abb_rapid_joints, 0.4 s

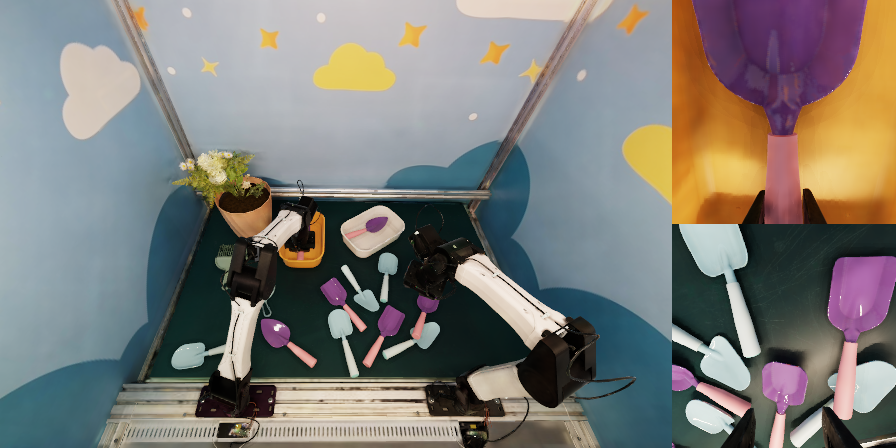R joints 25 83 71 -65 -1 53, 263 -187 148, 18 9 -98, -46 -88 -16, 44. L joints -17 134 114 -60 -5 -20, 474 172 35, 18 4 -98, 4 -100 -3, 22. Camera -116 70 872, 65 -3 -76, 0 -100 3
T_ROB_R: MoveAbsJ [25.4,82.6,70.6,-65.5,-0.9,52.6], vmax, fine, tool0;
T_ROB_R: g_MoveTo 43.9;
T_ROB_L: MoveAbsJ [-16.6,134.4,114.1,-60.2,-4.9,-20.1], vmax, fine, tool0;
T_ROB_L: g_MoveTo 21.9;

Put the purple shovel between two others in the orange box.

T_ROB_L: MoveAbsJ [-17.0,134.7,112.2,-56.9,-4.3,-20.0], vmax, fine, tool0;
T_ROB_L: g_MoveTo 7.4;
